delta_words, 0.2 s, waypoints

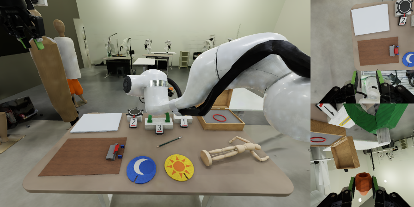R 94 289 720, 59 37 72, -72 -15 67, 36. L -448 32 507, 0 98 18, 100 0 0, 39. Camera 555, 1 46 89, 100 -1 0

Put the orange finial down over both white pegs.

R left 48 down 20 near 6 tipaway 2 tipright 11 close 36 L right 0 open 1
